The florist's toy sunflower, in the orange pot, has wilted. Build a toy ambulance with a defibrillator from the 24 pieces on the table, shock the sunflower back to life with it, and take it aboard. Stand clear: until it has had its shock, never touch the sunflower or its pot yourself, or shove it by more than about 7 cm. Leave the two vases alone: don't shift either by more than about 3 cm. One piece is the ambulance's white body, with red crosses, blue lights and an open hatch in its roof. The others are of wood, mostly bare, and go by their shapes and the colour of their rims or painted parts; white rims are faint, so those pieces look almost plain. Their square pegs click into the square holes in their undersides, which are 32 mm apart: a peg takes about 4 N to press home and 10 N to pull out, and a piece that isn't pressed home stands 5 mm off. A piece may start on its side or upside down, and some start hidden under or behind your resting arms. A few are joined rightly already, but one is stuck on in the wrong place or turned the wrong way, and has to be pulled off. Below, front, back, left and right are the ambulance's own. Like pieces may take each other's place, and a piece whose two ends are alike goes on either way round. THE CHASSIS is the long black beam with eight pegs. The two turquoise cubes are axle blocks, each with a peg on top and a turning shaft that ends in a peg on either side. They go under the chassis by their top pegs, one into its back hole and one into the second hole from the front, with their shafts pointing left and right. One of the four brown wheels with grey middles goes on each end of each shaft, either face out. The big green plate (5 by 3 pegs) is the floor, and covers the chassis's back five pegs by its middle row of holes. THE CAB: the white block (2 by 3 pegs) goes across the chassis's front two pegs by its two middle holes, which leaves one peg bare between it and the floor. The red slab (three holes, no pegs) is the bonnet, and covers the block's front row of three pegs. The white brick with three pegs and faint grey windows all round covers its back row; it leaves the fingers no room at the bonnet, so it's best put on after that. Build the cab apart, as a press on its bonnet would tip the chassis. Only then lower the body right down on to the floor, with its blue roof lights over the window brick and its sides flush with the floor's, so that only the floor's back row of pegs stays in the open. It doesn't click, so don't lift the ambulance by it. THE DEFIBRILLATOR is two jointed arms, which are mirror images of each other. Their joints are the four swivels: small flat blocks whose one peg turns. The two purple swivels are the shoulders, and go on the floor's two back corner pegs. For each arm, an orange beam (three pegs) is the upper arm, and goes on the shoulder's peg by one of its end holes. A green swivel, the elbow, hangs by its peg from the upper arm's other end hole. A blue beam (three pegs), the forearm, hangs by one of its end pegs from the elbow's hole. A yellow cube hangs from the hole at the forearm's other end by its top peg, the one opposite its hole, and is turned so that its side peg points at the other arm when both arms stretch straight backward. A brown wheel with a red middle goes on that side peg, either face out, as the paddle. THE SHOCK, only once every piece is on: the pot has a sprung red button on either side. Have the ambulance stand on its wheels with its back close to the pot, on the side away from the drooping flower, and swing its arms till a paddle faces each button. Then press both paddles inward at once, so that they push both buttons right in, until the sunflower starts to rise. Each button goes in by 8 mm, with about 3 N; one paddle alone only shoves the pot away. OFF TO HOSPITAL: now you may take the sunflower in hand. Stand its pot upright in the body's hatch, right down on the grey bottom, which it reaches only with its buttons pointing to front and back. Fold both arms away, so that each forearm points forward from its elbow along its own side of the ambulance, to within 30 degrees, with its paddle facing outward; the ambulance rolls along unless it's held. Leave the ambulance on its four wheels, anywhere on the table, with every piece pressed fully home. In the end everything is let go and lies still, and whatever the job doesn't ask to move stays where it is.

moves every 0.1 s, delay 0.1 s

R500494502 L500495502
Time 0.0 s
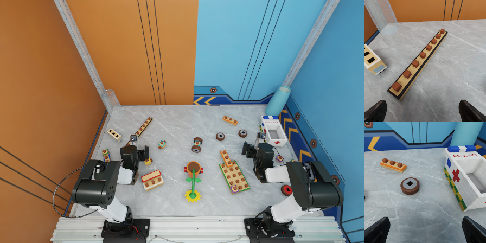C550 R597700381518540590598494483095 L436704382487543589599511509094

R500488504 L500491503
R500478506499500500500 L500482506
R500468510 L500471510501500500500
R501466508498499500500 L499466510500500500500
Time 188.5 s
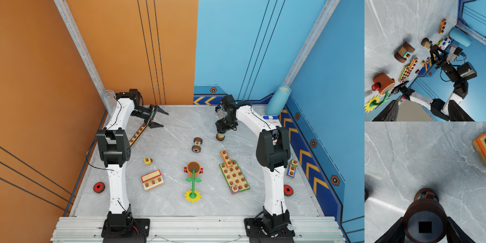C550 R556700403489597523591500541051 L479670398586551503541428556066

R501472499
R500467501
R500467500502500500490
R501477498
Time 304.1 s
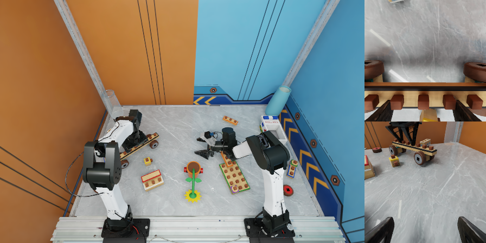C550 R517707382405527518518501598084 L436702377485598514578502563077

L513517496499500492490
L515521494497500490490
L515520494496500491490
L512518492495500492490
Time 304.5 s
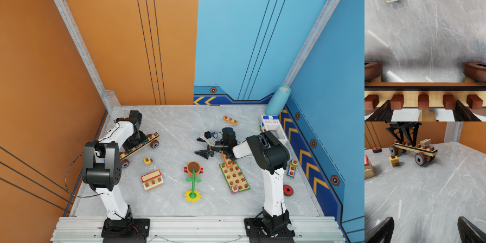C550 R517707382405527518518501598084 L437703378486598517578500563077

L513518492495500492490
L509514494496500494490
L505509495498500497490
L501505496498500499490
L498501498499500501490
L499501498
L500501498
L500501498
L500501498
L500501498
L500501498
L500501498
L500501498
L500501498499500500514
L499501498499500500508
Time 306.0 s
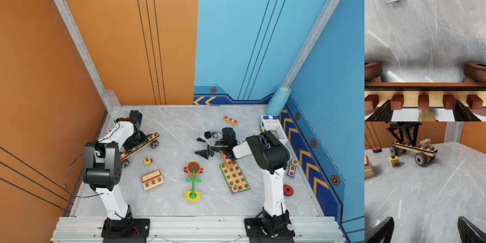C550 R517707382405527518518501598084 L437703378486598517578500563077

L499501498499500500507
L500501498
L500501498
L500501498
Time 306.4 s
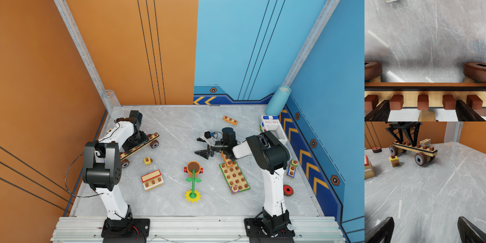C550 R517707382405527518518501598084 L437703378486598517578501563085

L500501498
L501494497
L502486496
L503476495
L504466495501500500500
L505463498
L505463499504500500500
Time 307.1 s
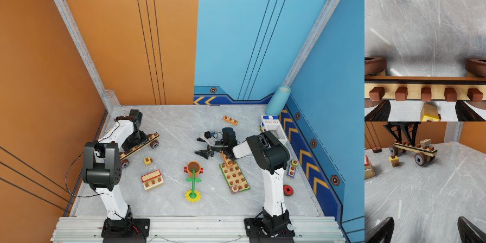C550 R517707382405527518518501598084 L437700376486598513578503562085

L503470499504499500500
L501477500504499500500
L501481501504499500500
L501483502505499500500
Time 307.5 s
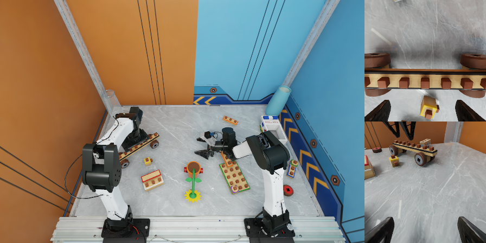C550 R517707382405527518518501598084 L438697375486598512578503562085

L501482503505499500500
L501482504506499500500
L501482504506499500500
L501482504506500500500
L501482504506500500500
L501483504505500500500
L501483504505500499500
L501483504505500499500
L501483504505500500500
L501483504505500500500
L501483504505500500500
L501483505506500500500
L501483505506500499500
L501484505505500499500
L501486505505500500500
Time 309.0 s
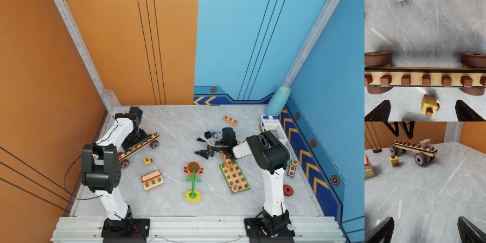C550 R517707382405527518518501598084 L438696375486598513578503562085

L501488504504500500500
L501488504504500500500
L501488504504500500500
L501488504504500500500
L500488504504499500500
L500488504504499500500
L500489503504499500500
L500491502
